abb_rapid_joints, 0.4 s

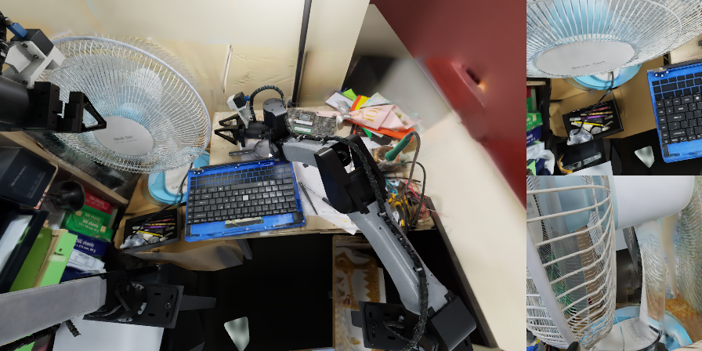R joints 34 163 121 39 -52 10, 483 178 74, 7 100 -3, 97 -8 -22, 45. L joints 13 77 98 -85 5 11, 271 354 311, 45 0 -89, 1 -100 1, 93. Camera 22 -11 588, 50 7 -86, 8 -100 -4
T_ROB_R: MoveAbsJ [34.1,163.1,121.5,38.8,-51.7,10.1], vmax, fine, tool0;
T_ROB_R: g_MoveTo 45.1;
T_ROB_L: MoveAbsJ [12.5,77.2,97.9,-84.7,5.5,10.5], vmax, fine, tool0;
T_ROB_L: g_MoveTo 93.2;

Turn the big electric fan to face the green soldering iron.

T_ROB_R: MoveAbsJ [36.1,148.7,95.4,57.6,-46.8,10.2], vmax, fine, tool0;
T_ROB_R: g_MoveTo 0.0;
